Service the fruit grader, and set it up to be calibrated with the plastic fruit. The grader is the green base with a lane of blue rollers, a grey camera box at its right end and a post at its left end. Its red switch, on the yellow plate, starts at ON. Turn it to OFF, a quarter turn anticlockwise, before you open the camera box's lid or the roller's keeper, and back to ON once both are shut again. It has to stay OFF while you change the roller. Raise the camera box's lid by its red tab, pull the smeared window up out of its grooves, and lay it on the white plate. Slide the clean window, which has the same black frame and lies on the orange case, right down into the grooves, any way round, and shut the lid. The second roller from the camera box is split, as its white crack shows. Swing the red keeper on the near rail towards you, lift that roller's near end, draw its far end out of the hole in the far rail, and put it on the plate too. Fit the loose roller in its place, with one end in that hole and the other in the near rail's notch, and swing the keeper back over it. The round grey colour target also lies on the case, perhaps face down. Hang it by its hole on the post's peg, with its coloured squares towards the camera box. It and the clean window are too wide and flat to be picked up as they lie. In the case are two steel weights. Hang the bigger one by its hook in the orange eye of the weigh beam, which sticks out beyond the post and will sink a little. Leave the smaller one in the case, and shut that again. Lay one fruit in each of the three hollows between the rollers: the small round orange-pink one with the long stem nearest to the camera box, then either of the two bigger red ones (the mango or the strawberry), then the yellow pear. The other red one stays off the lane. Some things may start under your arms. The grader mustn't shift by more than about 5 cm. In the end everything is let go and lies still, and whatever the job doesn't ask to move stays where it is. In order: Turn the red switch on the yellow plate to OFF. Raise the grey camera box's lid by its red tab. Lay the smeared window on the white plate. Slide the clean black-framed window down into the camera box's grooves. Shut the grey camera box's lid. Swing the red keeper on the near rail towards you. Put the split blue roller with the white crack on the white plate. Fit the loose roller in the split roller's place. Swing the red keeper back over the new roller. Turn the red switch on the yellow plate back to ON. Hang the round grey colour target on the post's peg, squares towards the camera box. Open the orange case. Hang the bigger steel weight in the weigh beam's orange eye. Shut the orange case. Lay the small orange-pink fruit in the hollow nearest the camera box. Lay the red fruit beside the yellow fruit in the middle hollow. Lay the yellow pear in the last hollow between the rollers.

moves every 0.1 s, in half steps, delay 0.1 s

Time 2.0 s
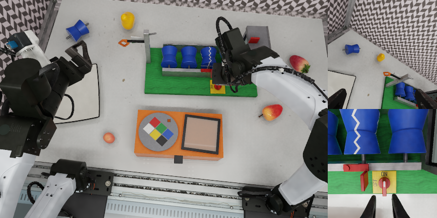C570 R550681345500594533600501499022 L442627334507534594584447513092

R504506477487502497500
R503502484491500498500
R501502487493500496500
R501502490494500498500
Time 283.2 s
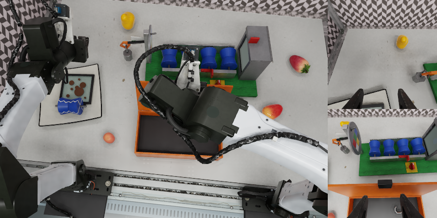C570 R516638321504568573600500495045 L436652360509560580599498490046

R492538533
R486538528497494503500
R485538524496492502500
R483530517496492502500
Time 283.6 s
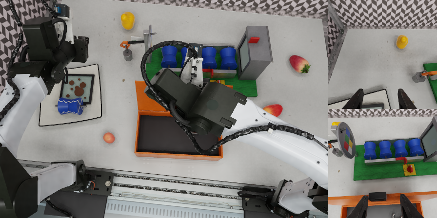C570 R518642325506568573600499492045 L436652360509560580599498490046

R481524510496492502500
R480522504496492502500
R482522503494492500500
R483520501494494500500
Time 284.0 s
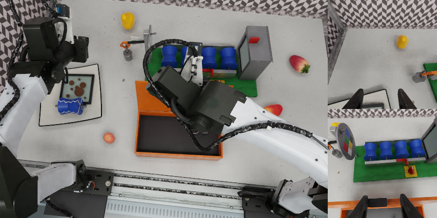C570 R518643327506568573600499493045 L436652360509560580599498490046

R483520501494494500500
R484516500496494502495
R489508501497496503495
R494502500499498502494
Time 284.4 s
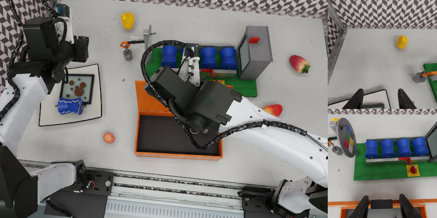C570 R516646327504569572600499495042 L436652361509560580599498490046

R497500500500500500494
R500500500500500500494
R500498500500500500494
R500498500500500500494
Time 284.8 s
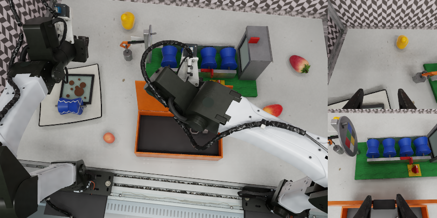C570 R516646327503570572600499496034 L436652361509560580599498490046

R502498501500500500494
R502498501502500501494
R502498501500500500494
R501498498500500500494
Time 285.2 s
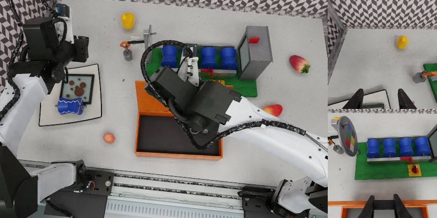C570 R516646327503570572600499496026 L436652361509560580599498490046

R500498500500500500495
R500498500500500500495
R501498487500500500507
R500498473497500500500
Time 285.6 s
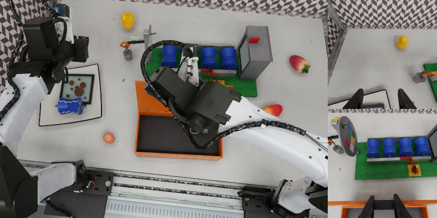C570 R516646327503570572600499496026 L436652361509560580599498490046

R500498463
R504496456494502500500
R505496443493502499500
R506498436490502502500
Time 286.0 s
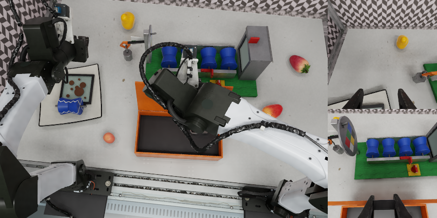C570 R516646325504569572600499495026 L436652361509560580599498490046

R504500429487500502500
R505502427487500502500
R503504423487500502500
R503508420487500502500
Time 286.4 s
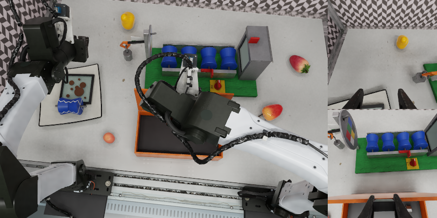C570 R516645319505570571600499495026 L436652361509560580599498490046

R502512419487500502500
R502516419486500504500
R502522422485500502500
R501526423485498502500
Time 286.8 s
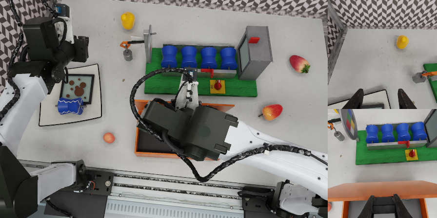C570 R515646310505572569600499494026 L436652361509560580599498490046

R499530425485498502500
R498534424485498502500
R498538426485498502500
R497540428483500504500
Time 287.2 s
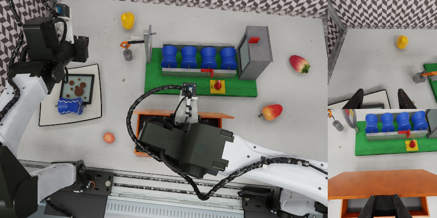C570 R515649301504574567600499495026 L436652361509560580599498490046

R495544432483500504500
R496546435483500504500
R496550438485500505500
R495554439485500505500
